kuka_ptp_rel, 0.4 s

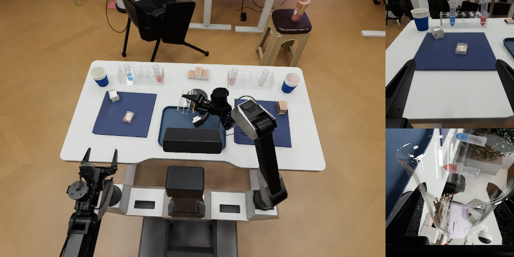R joints 31 129 -56 -56 30 -105, 402 15 80, 41 88 -25, 1 27 96, 72. L joints 0 1 3 -3 0 2, 128 328 123, 100 -1 3, -1 -100 -3, 94. Camera -177 -21 909, 47 1 -88, 2 -100 1

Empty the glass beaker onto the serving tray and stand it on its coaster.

R: PTP_REL {A1 0.17, A2 0.05, A3 -0.63, A4 1.32, A5 2.81, A6 -10.48}
R: GRIP(49.6)
